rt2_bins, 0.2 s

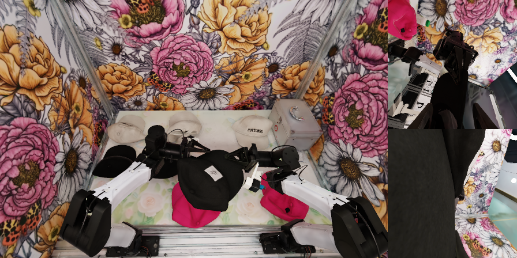R 210 -58 311, -3 99 16, -5 -16 99, 5. L 224 17 298, -20 -98 -1, 40 -9 91, 50. Camera -133 58 866, 65 0 -76, -2 -100 -1

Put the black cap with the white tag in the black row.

0 128 128 128 128 128 128 255 128 124 128 128 128 127 118
